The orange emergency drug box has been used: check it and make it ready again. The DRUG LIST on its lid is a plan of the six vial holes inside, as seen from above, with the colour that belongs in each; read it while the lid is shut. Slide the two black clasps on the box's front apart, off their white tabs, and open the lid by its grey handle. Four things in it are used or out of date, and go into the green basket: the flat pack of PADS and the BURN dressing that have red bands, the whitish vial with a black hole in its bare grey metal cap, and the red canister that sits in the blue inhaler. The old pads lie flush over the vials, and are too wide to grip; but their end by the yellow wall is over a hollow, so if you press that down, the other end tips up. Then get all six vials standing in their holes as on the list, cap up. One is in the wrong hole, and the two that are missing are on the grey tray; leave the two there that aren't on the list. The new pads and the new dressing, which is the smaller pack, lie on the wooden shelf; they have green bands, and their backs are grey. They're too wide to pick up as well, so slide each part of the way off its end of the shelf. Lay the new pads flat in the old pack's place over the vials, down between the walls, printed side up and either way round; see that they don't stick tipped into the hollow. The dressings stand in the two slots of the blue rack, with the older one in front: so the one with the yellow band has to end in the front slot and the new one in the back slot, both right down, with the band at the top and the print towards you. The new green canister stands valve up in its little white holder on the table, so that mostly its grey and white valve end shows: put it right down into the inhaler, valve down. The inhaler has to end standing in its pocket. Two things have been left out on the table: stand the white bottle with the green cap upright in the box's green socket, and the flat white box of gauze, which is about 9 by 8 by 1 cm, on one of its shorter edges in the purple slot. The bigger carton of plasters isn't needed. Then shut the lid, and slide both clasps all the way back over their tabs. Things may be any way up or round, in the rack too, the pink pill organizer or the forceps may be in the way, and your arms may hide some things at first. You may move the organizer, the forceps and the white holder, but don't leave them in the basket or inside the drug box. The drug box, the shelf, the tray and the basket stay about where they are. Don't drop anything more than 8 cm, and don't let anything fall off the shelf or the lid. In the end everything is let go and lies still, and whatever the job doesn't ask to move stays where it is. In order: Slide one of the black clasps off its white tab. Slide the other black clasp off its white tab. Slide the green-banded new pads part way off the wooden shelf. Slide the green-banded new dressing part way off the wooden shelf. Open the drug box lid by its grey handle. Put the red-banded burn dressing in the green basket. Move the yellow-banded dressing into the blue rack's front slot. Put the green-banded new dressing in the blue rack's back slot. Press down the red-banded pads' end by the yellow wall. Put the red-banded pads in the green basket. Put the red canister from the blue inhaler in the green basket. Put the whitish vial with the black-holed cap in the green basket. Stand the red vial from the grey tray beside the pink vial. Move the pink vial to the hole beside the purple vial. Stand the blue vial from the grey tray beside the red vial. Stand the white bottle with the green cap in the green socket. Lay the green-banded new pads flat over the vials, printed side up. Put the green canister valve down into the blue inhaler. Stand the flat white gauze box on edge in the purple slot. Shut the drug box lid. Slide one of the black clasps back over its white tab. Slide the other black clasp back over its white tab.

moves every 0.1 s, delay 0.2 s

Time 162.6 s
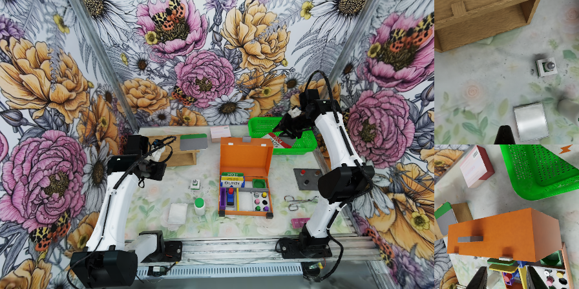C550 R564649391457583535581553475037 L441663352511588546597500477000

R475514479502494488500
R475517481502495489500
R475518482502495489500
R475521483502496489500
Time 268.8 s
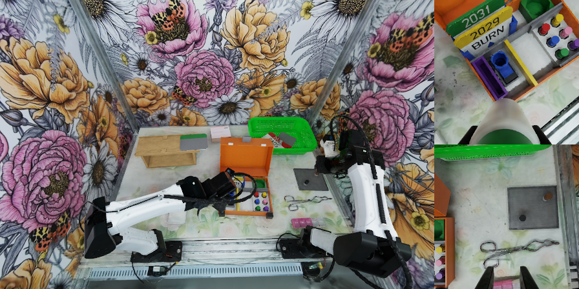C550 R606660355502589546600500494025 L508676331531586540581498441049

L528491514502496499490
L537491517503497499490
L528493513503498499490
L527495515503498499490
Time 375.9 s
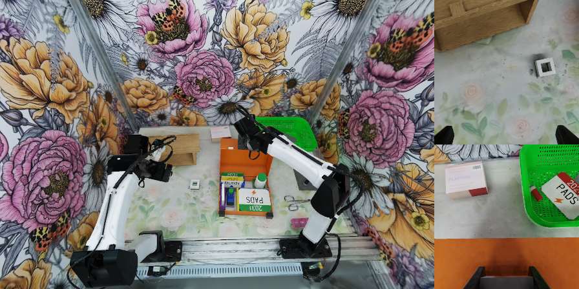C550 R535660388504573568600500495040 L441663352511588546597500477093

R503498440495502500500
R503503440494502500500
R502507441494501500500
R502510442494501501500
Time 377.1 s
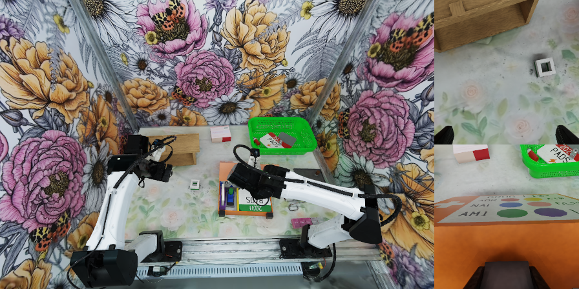C550 R534667347503570571600501494040 L441663352511588545597500477093

R497538460492500501500
R497541464492500501500
R496542467492502502500
R497539471492502502500
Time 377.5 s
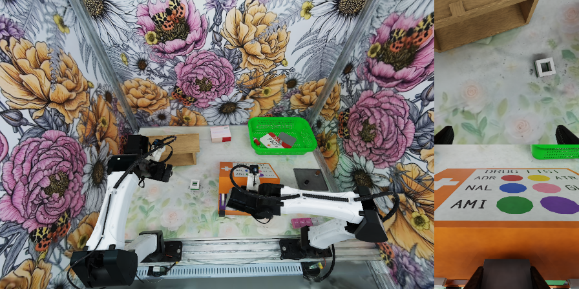C550 R533676336502571571600500497040 L441663352511588545597500477093

R497540474492502502500
R497539478493502502500
R497535481493502502500
R497531484493502502500
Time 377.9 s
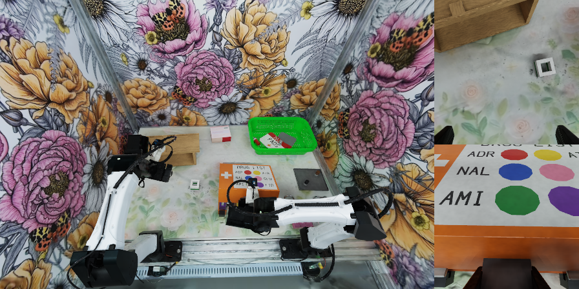C550 R533687329501572569600500498040 L441663352511588545597500477093

R498526487494502502500
R498523489495502502500
R498517491495502501500
R498515492495502501500
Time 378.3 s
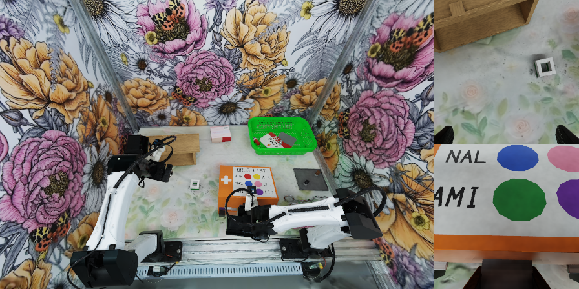C550 R533694326501573568600500498040 L441663352511588545597500477093

R499513493495502501500
R499514493496502501500
R499514493496502501500
R499514493496502500500
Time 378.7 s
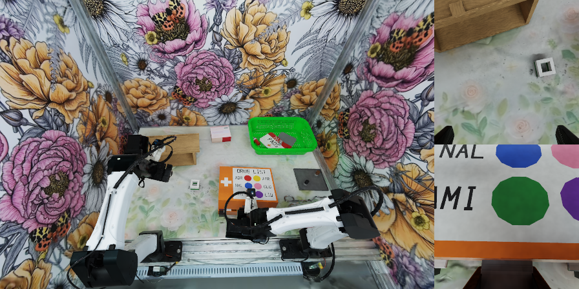C550 R533697325501574568600500498040 L441663352511588546597500477093

R500513493496502500500
R500511494496502500500
R500508495496502501500
R500506495496502501500
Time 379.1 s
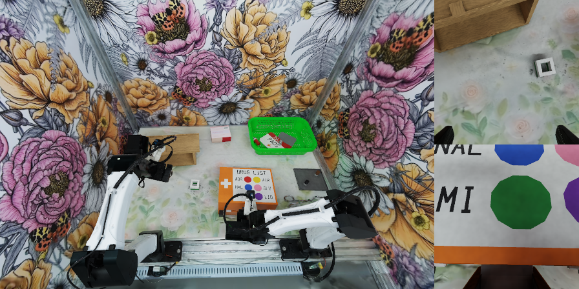C550 R533700325502574568600500498040 L441663352511588546597500477093

R500505495496502500500
R500505495496502500500
R500505495496502500500
R500504495496501500500
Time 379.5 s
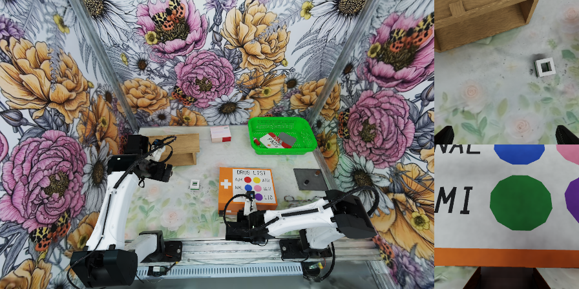C550 R533701324502574567600500497040 L441663352511588546597500477093

R500502496497501501500
R500501496
R500500497
R500500497
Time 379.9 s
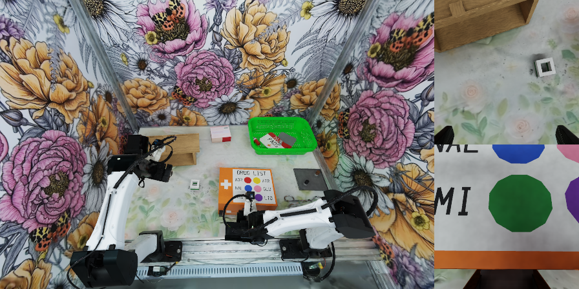C550 R533701324502574567600500496040 L441663352511588546597500477093

R500500497
R501500497498500500518 L511506494504505504460
R502500497498501499518 L523513487507509508460
R503498500500500498511 L523513487508509509460
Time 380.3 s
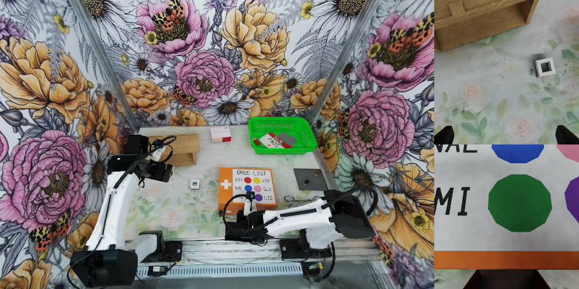C550 R532702323502576564600501496046 L442664352511588546597500476076

R507487497503499495500 L521511489509507510460
R510479493504499493500 L519512493510505510460
R512476492505499492500 L517513493509504510473
R514473492506499492500 L519512492510505509490
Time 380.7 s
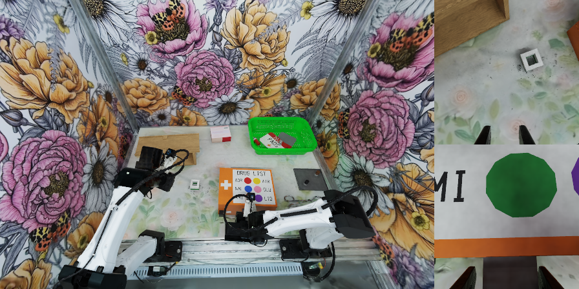C550 R531702320501579561600503494057 L453670345513586550591510460009

R516472492506500492500 L520511493511505509500
R515471492506499492500 L520511492510505508500
R513469491506499494500 L522511491510505508500
R512468490506498494500 L523511492511504507500
